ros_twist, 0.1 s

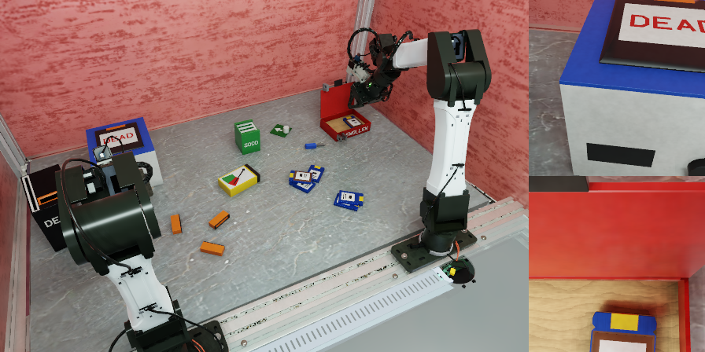R 481 -413 96, 55 3 -84, 5 -100 0, 49. L 392 326 123, 96 7 -28, 8 -100 1, 94. Camera -322 261 701, 68 -30 -67, -41 -91 -1

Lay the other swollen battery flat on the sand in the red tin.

right_twist: {linear: {x: 0.001, y: -0.002, z: 0.010}, angular: {x: 0.00, y: -0.06, z: 0.02}}
right_gripper: {position: 0.050}
left_twist: {linear: {x: 0.000, y: 0.000, z: 0.000}, angular: {x: 0.00, y: 0.00, z: 0.00}}
left_gripper: {position: 0.094}
